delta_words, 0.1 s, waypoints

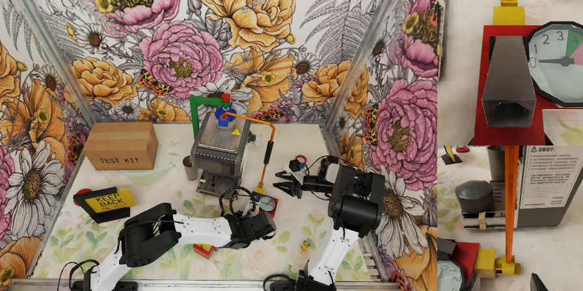R 217 786 482, -89 33 32, 34 -1 94, 43. L 112 858 367, 26 71 65, 93 0 -37, 45. Camera 883, 0 77 64, 100 1 0

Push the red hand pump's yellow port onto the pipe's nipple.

R away 1 open 1 L right 0 tipleft 1 close 45
